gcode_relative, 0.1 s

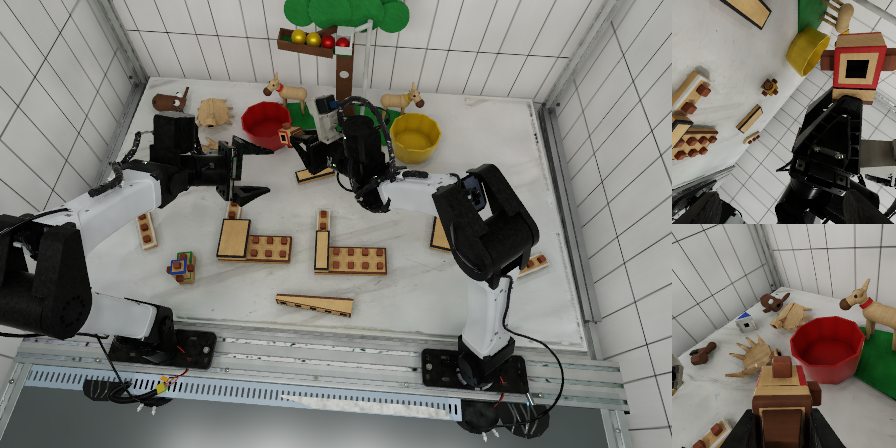R 419 72 176, 57 79 -23, 73 -62 -29, 30. L 323 129 185, 37 -82 -43, 64 -10 76, 75. Camera -147 -41 847, 48 3 -88, 7 -100 1

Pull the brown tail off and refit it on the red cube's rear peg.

T1 G91 G1 X7.2 Y-8.0 Z-8.5 A-6.5 B0.4 C1.8 S0.0
